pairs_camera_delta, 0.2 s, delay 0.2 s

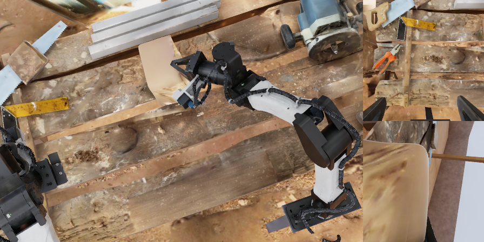R -17 -156 1252, -85 -24 46, -36 -38 -86, 3. L -325 108 1000, -16 -18 97, 94 -33 10, 94. Camera 1299, 0 -30 -95

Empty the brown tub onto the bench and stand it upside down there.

R: position x=+6 y=+4 z=-12 rotation rx=+3.5 ry=-20.9 rz=+1.9 grip=-3 | L: position x=+0 y=+0 z=+0
